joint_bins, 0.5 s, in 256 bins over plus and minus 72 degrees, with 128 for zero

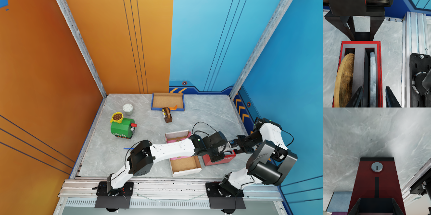R joints -35 89 65 -81 -15 45, 190 -387 111, -5 36 -93, -99 -14 0, 36. L joints -74 127 114 -31 7 5, 149 -279 161, 8 -71 -70, -99 -13 2, 31. Camera -123 40 882, 64 1 -77, 1 -100 0

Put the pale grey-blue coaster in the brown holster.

128 128 128 128 128 128 0 128 128 128 128 128 128 83
